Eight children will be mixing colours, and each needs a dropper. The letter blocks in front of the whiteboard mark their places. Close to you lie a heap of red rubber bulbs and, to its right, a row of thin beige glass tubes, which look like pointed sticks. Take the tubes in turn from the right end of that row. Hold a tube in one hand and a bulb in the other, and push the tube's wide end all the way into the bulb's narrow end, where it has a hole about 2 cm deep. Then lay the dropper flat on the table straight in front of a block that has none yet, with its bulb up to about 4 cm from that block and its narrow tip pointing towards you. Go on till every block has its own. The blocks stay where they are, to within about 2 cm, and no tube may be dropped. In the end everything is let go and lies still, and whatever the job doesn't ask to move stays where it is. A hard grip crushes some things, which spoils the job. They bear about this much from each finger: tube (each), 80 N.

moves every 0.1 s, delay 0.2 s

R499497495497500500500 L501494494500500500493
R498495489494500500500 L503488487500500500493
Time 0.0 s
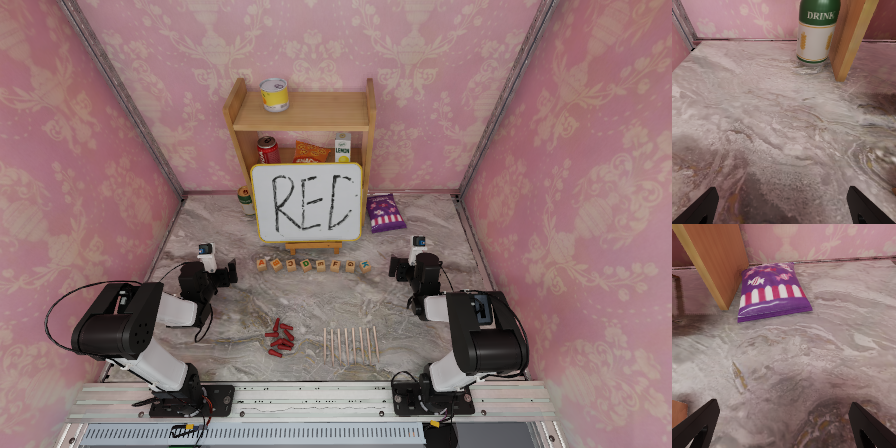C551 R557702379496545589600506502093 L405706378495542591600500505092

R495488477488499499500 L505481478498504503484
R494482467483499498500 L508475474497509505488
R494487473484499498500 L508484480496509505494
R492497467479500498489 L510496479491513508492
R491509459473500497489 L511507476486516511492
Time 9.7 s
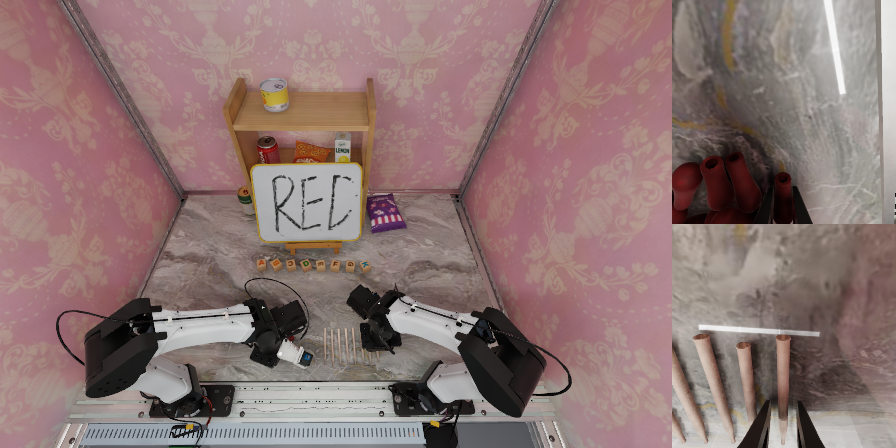C551 R529719314500600499600500505017 L457719309498600500466499406013

R502503500500499499495 L500504499499500500495
R502503500500499499495 L501504499499500500507
R503503500499499499495 L500504499
R503503499499499499495 L500504499
R503503498499499499495 L500504499
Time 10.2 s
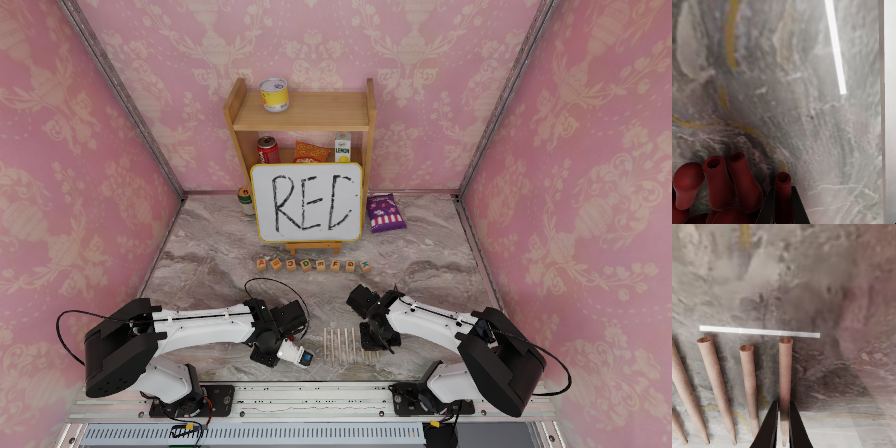C551 R528719314500600500600500505006 L457719309498600500466500406011

R503503498 L500504499
R503503498 L500504499
R503503498 L500504499
R503502498499500499507 L500503499
R502500498 L500501499
R503496498 L500492499
R503493498 L500483499
R502483499 L503470502503504495500
R501472499 L506458505507508491500
R496465501498497504500 L511455514512513486500
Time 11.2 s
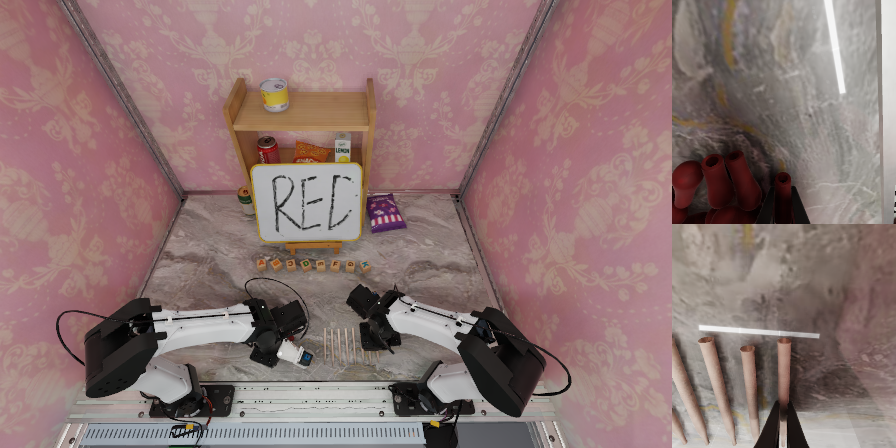C551 R529719314501600499600499506005 L457717309498600500466499406011

R490461505499494510500 L514459521515516484500
R486465504498491514500 L517471528516518485500
R481469502496489515500 L520479534517518484500
R475473503495488517500 L523484539518518483500
R470475505495488518500 L525487540519519482500
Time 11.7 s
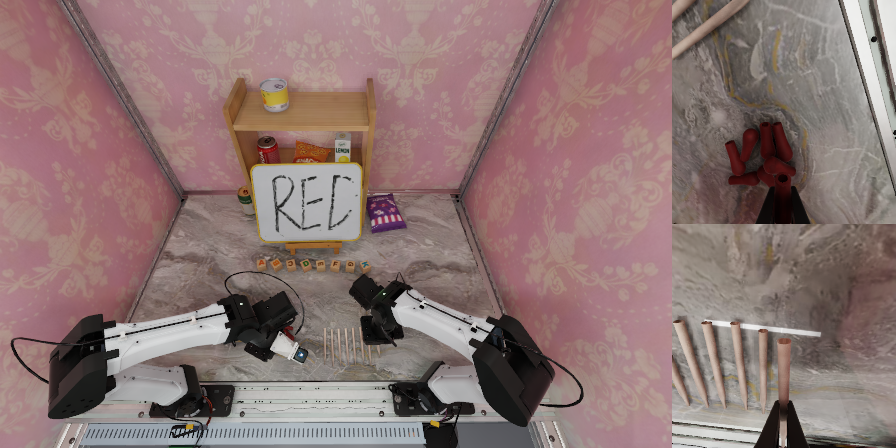C551 R528710316495600497599505512005 L461705315517598513454519413011

R467479507495488518500 L528485540519520480500
R465482507495488518500 L532483539520521479500
R464482508496488519500 L534481540520522478500
R462481510497488520500 L535479539521522477500
R461481512498488521500 L535480540521522477500
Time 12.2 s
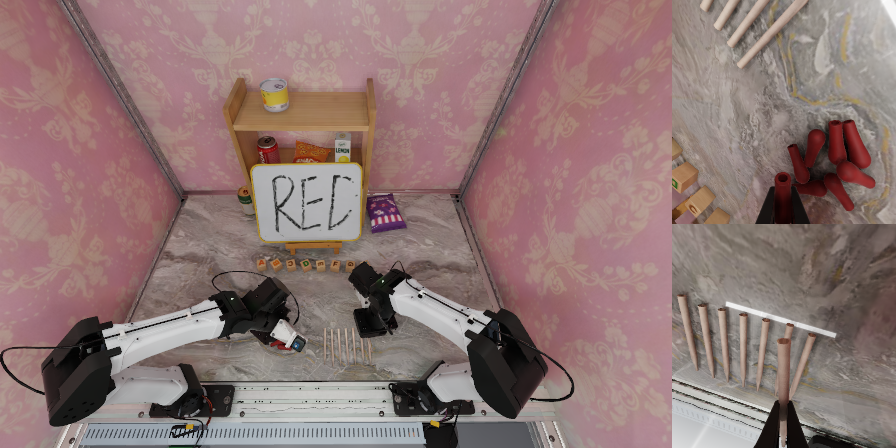C551 R519706318481597488595522523005 L467706328537590525445543429011

R461481514498489522500 L535481539521522478500
R462481516498489522500 L537480538522523477500
R464481517498489521500 L537478535522522478500
R470481514499491518500 L531477526518518481500
R473482514501494515500 L530477520517516483500
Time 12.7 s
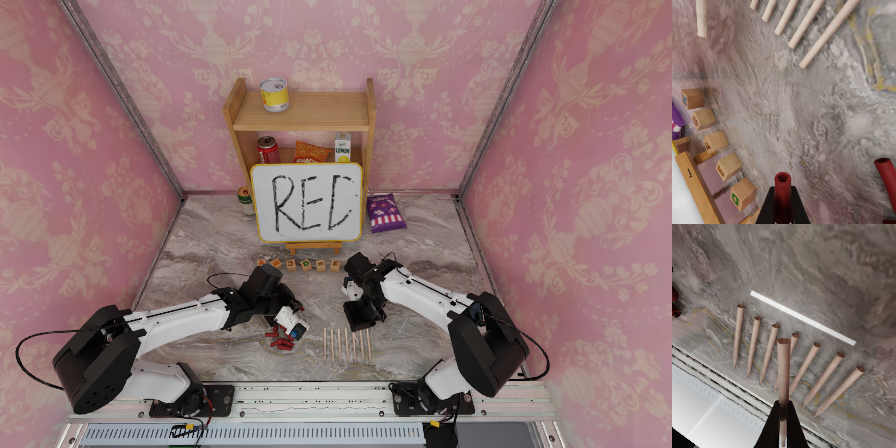C551 R509705322466592480587539532005 L475706341560574530444566450011

R476483513501496511500 L527478517515514484500
R477483515501497509500 L524482515514512486500
R478484514501498508500 L520483514512510488500
R481485510501499508500 L517482511511508489500
R484486508501499507500 L515483509509506491500
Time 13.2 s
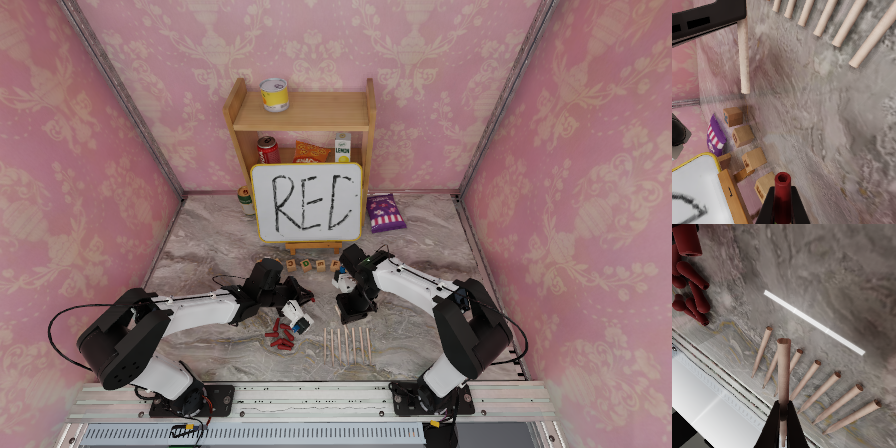C551 R504704326461590478582544535005 L483704346573562529447578466011

R486486508501499507500 L514485508508505492500
R485485509501499507500 L514487507507505493500
R485485508501499507500 L515488506506505494500
R486485507501499507500 L514487505506504494500
R487486505500499507500 L512485506506503494500
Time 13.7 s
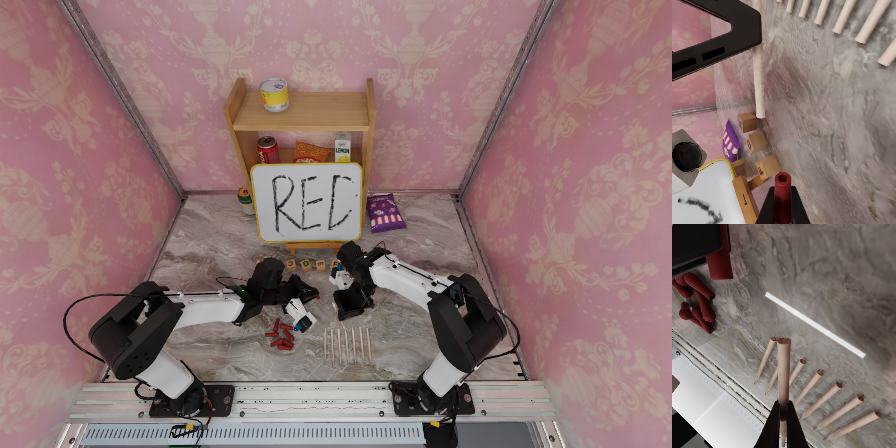C551 R502704328461589478582545536005 L486704348577557529450582472011

R488486504500499507500 L511483505506503494500
R488486504500499507500 L510484505505503495500
R489486504501499507500 L509485504504503496500
R489486504501499506500 L508486503504503496500
R491488503501499505500 L508487504504503496500
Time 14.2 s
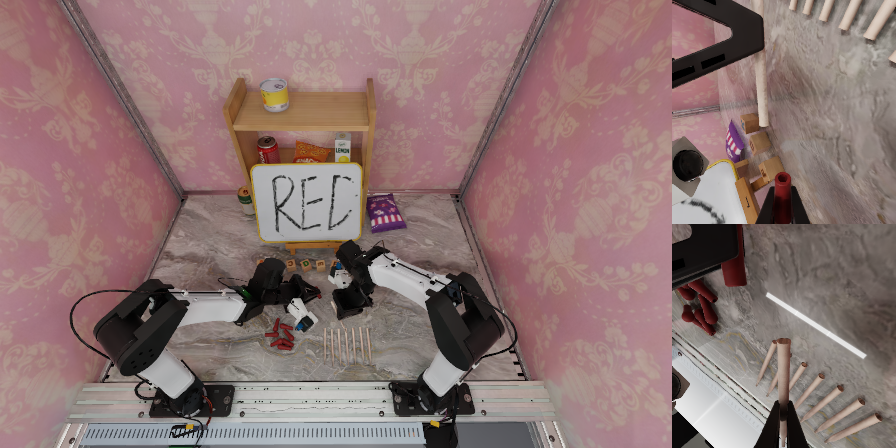C551 R502703329460589478581546536005 L487704349578555530451583473011

R494491501500499504500 L506490503503502497500
R498496499 L504493502502501498500
R500498498 L501497501
hold
hold
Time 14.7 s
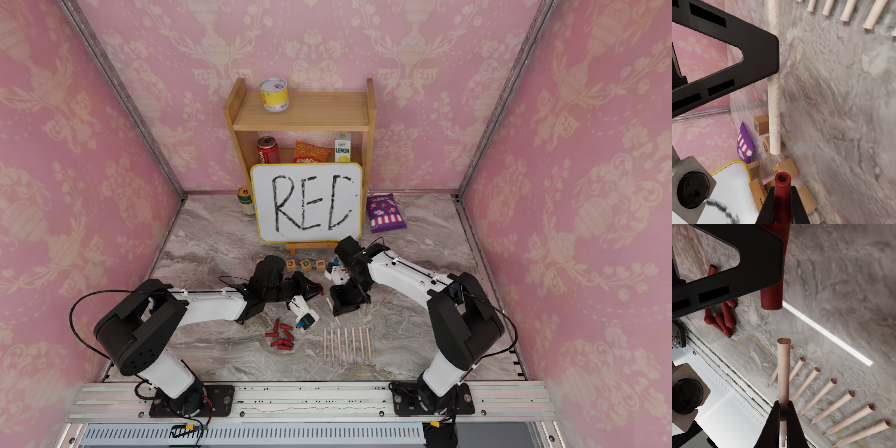C551 R499700330455587478579550537005 L490700350581551530454586477011

hold
hold
hold
R498500502501501500490 L499501500500500500490
R495500504
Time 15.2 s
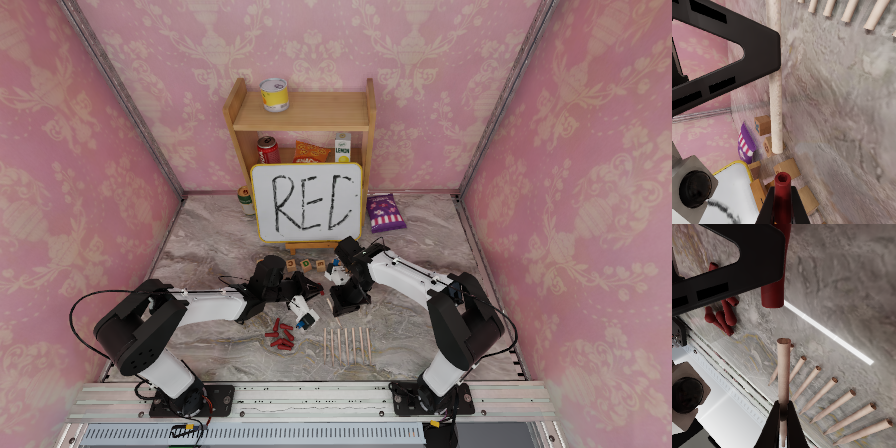C551 R499700329456587477579550536005 L490700350581551529454586477011

R493501506501502500496
R493501507501503500496
R494502505
R495504503
R496504502
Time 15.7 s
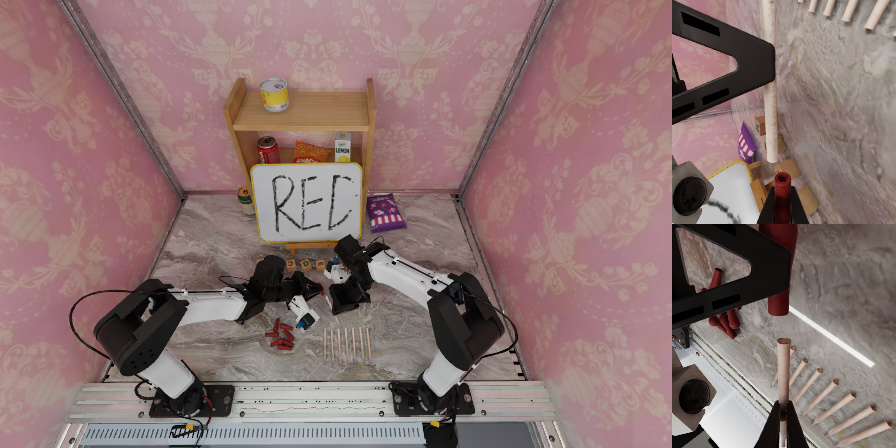C551 R498699330455586479579550536005 L490700350581551530454586478010

R496504502
R496504502
R497504502 L499502499
R497504502 L499502499
R499503502 L499502499
